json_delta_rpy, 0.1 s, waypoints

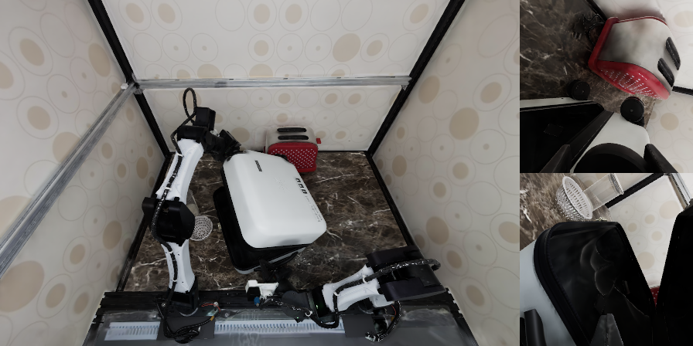R 99 51 127, 79 58 -19, 41 -28 87, 0. L 482 160 285, 50 -49 -72, 38 -62 69, 54. Camera -131 69 870, 64 -1 -76, -1 -100 0

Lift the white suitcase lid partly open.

{"right": {"position": {"x": 40.3, "y": 10.9, "z": 34.4}, "rotation": {"roll": 4.9, "pitch": 0.1, "yaw": -2.0}}, "left": {"position": {"x": -4.8, "y": 5.1, "z": 6.8}, "rotation": {"roll": 3.2, "pitch": 0.0, "yaw": 0.6}, "grip": 0.43}}
